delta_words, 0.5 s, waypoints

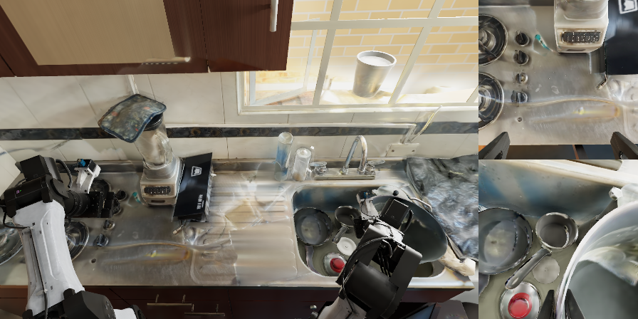R 416 791 456, 17 74 65, 98 -22 0, 11. L -411 576 396, 1 85 53, 100 0 -2, 94. Camera 1043, -2 71 70, 100 3 0

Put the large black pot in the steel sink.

R right 9 down 113 near 2 tipnear 2 cw 1 close 11 L right 0 open 1
